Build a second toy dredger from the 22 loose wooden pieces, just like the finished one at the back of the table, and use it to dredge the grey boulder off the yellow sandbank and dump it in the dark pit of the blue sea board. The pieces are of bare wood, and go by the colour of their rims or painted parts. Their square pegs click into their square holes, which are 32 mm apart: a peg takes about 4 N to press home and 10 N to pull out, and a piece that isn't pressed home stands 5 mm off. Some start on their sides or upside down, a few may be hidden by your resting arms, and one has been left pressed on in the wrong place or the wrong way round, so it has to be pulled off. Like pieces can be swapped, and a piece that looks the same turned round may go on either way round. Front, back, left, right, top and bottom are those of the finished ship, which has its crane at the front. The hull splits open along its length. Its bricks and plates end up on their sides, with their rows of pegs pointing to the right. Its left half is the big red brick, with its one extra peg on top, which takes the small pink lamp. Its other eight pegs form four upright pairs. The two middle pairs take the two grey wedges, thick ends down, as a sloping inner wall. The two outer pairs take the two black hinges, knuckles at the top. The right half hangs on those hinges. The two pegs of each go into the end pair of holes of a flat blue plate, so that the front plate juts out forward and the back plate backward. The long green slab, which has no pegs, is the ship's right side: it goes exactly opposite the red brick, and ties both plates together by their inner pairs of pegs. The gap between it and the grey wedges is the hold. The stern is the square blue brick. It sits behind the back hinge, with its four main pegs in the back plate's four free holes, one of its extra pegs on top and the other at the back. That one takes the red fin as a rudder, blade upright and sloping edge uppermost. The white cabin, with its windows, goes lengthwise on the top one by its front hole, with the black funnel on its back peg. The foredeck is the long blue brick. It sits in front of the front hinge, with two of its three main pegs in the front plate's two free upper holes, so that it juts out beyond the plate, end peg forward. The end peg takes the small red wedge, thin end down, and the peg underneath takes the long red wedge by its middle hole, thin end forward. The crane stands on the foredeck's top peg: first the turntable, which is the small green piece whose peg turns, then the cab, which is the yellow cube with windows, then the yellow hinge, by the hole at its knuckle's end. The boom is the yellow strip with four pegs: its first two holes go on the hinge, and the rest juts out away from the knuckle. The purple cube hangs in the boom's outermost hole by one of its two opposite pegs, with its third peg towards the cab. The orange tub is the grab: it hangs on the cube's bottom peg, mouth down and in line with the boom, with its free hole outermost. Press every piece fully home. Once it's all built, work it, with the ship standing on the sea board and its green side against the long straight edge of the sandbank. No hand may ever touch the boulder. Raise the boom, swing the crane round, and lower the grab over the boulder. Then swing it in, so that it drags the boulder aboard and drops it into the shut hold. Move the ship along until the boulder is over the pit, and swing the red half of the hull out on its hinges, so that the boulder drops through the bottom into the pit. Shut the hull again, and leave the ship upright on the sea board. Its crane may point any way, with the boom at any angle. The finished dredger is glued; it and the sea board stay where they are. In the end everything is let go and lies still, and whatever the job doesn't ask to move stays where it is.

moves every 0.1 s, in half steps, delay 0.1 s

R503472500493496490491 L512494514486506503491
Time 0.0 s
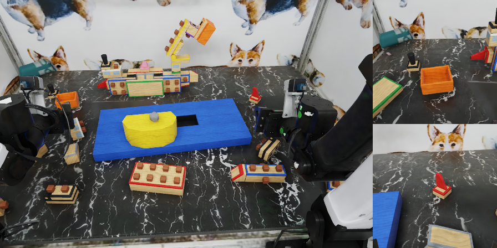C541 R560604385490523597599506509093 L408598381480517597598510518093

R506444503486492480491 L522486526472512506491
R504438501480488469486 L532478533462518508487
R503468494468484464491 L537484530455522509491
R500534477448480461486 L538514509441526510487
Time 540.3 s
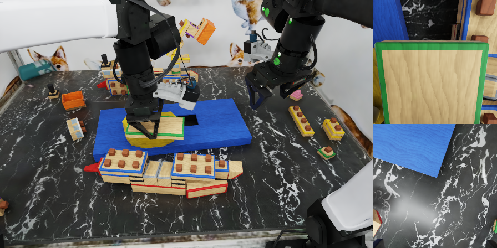C541 R547583364494599516589498546082 L482595353515599496498497400064

L515502479504510490490
L518496481505510489490
L517490486505510489490
L514490486504508490490
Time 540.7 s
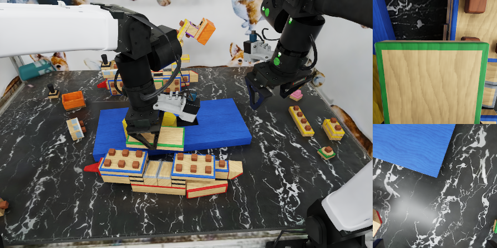C541 R547583364494599516589498546082 L483599350514599496495497400064

L512490487504508490490
L514490486503508491490
L511490486503508491490
L513484490503508491490
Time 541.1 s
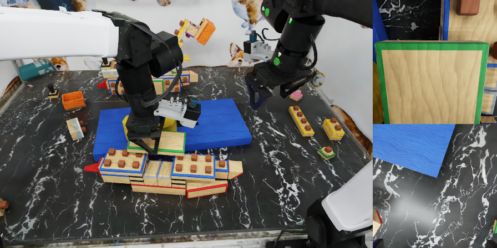C541 R547583364494599516589498546082 L484601348515599496493497400064

L510482493503506491490
L508478494503506491490
L508478494503506491490
L507478493503506491490
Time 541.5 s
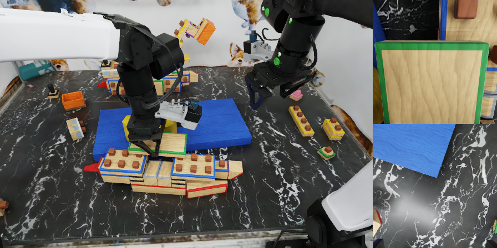C541 R547583364494599516589498546082 L484602348515599497493498400064

L507478493503506491490
L506478491501506493490
L507478493501504493490
L507478493501504493490
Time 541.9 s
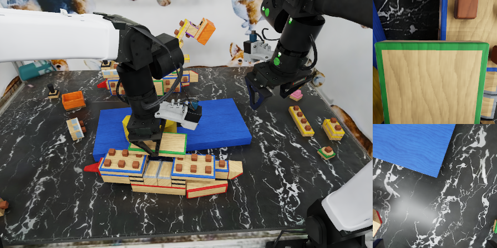C541 R547583364494599516589498546082 L484601348516599497493498400064

L507478493501504493490
L507478493501504493490
L507478493501504493490
L507480493501504493490
L506484494500504494490
L504490496499504496490
L504496496
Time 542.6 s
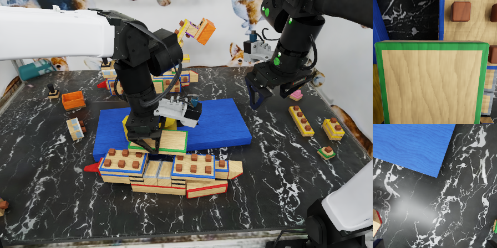C541 R547583364494599516589498546082 L484600348517599499492500400064

L504496496
L504496496
L504496496
L504496496
L504496496
L503496497
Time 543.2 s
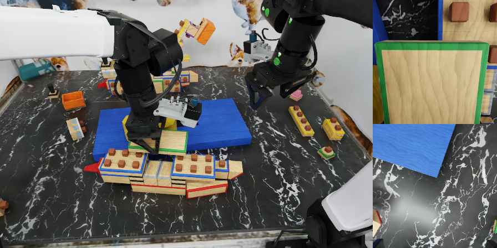C541 R547583364494599516589498546082 L484600348518598498491500400064

L503496497
hold
hold
hold
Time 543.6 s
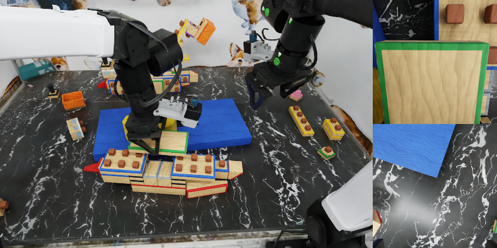C541 R547583364494599516589498546082 L485599347518598497490499400064

L501498501
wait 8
L500502483
L501504470
L499506469
L498508468500496500490
L498510476501494499490
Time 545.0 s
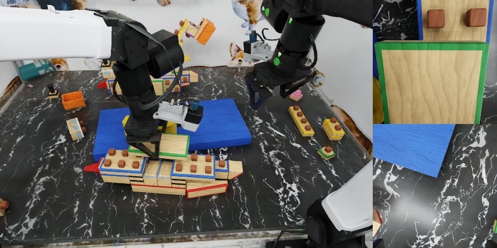C541 R547583364494599516589498546082 L485599343519598497488499401064

L497512477500494500490
L500510480501494499490
L501510484501494499490
L500516489500494500490
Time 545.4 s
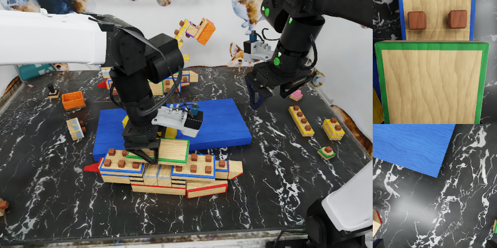C541 R547583364494599516589498546082 L485599339519598497488499401064

L499522496501494501490
L499522499501494501490
L497518500
L499512501
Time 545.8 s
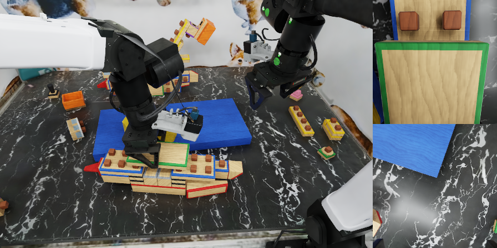C541 R547583364494599516589498546082 L485601339519598497489499401064

L499510501
L497512500
L496512499
L496508499
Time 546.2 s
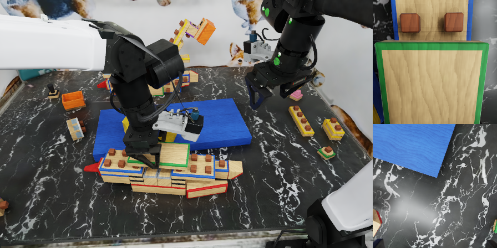C541 R547583364494599516589498546082 L485601339520598497490499401064

L496506501
L496504501
L496504501
L496504501
L496504501
L496504501
L496504501
L496504501
L496504501
L496504501
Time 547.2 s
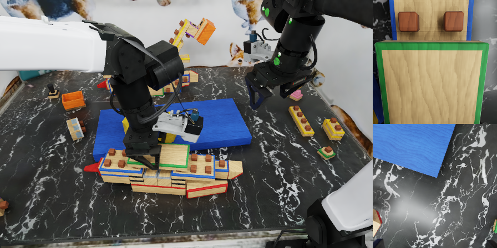C541 R547583364494599516589498546082 L485602339519598497491499400064

hold
hold
hold
hold
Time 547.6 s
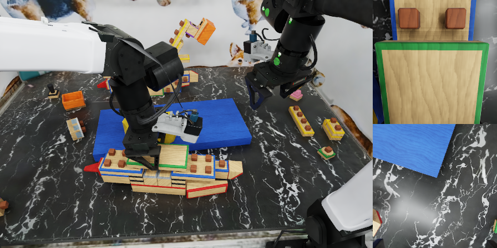C541 R547583364494599516589498546082 L485602339519598498491500400064

L500500500
L503500500
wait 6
L501504501
L501506501
L501508501
L500510500
L499510499
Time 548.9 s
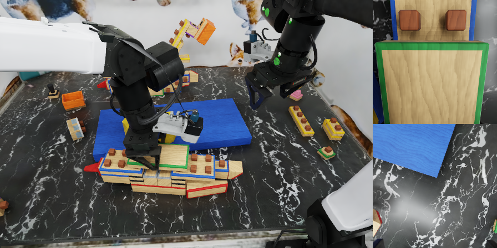C541 R547583364494599516589498546082 L485602339519598499491500400064

L497510497
L497510497
L497512497
L499514499
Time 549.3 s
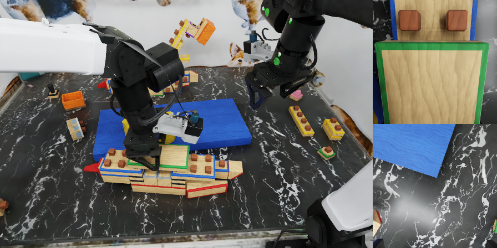C541 R547583364494599516589498546082 L485603339519598498491500400064

L499516499
L497514497
L497514497
L497516497
L497514497
L497514497
L497516497
L497516497
L497516497
L497514497
L497514497
L497500497
L497484497
L497486497
L500486500
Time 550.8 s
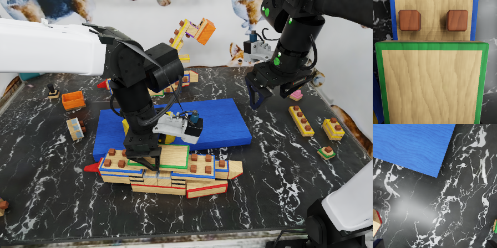C541 R547583364494599516589498546082 L485602339520598499491500400064

L500492500
L500496500
L501496501
L501496501
L501496501
L501496501
L501496501
L501496501
hold
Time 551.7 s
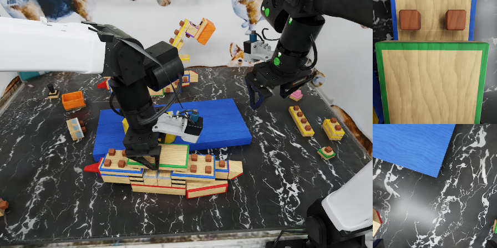C541 R547583364494599516589498546082 L485601339520598499491500400064

hold
hold
L499504499
hold
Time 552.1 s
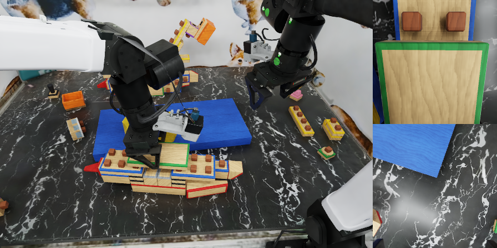C541 R547583364494599516589498546082 L485601339519598498491500400064

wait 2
L500504500
L500510500
L500510500
L500512500
L500512500
L500512500
L499514499
L499518499
L499520499
L499520499
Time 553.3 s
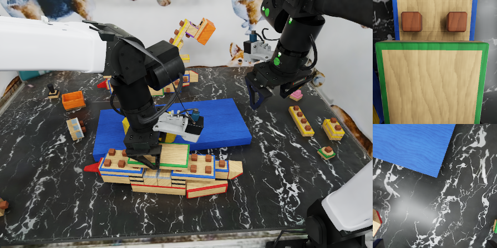C541 R547583364494599516589498546082 L485602339519598498491500400064

L499518499
L499516499
L499514499
L497512497
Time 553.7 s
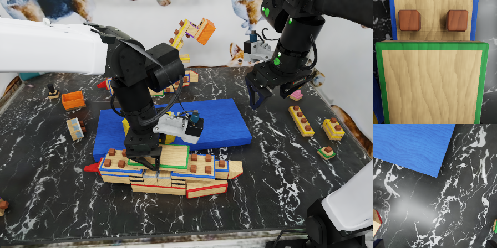C541 R547583364494599516589498546082 L485603339519598498491500400064

L497512497
L496512496
L496512496
L494512497
L496512496
L496512496
L494512497
L494512497
L496512496
L496512496
L494512497
L494512497
L494512497
L496512496
L496512496
L494498497
L494484497
L497484497
L499486499
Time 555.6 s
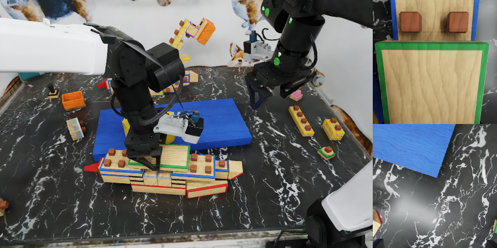C541 R547583364494599516589498546082 L485602339519598498491500400064

L500492500
L500496500
L501496501
L500496500
L500496500
L500496500
L500496500
L500496500
L500496500
L500496500
L500496500
L500496500
L500496500
L500496500
L501496501
L501496501
L501496501
L501496501
L501496501
L501496501
L501496501
L501496501
L501496501
L501496501
L501496501
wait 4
